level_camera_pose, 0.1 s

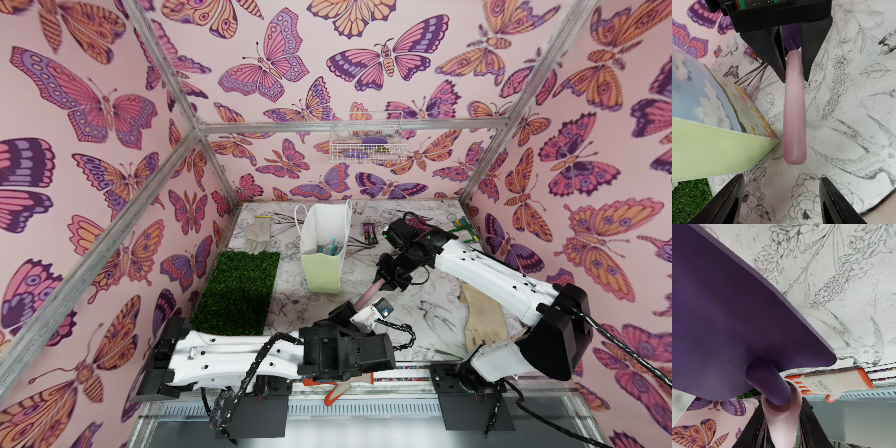R 125 639 282, -44 90 -6, 67 28 -68, 22. L 45 595 187, 24 64 73, 62 47 -62, 54. Camera 797, -1 77 63, 100 1 0
R531660320456590494567528432022 L511649297524564573562547438054

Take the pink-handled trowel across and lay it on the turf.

R530657322454589497567532433015 L512647297524562575562550439054
